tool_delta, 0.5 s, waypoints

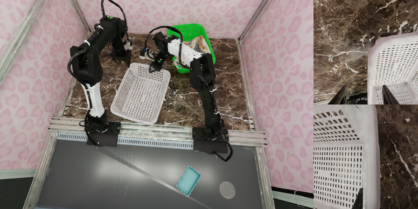R -36 780 553, -51 85 -12, 24 28 93, 11. L -188 717 546, 9 98 -18, 94 -14 -31, 52. Camera 862, 0 92 38, 100 0 0

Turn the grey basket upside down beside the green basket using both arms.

R497500501500498501495 L510512576498485498499
